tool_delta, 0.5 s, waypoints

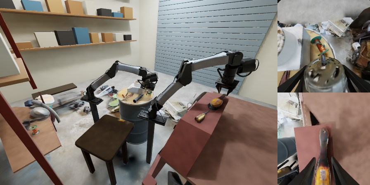R 549 356 638, 25 95 19, 66 -2 -75, 42. L 98 507 979, 24 78 58, 91 4 -42, 85. Camera 592, 0 49 87, 100 0 0

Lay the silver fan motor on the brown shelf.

R500500500500500500501 L502500497499500500459
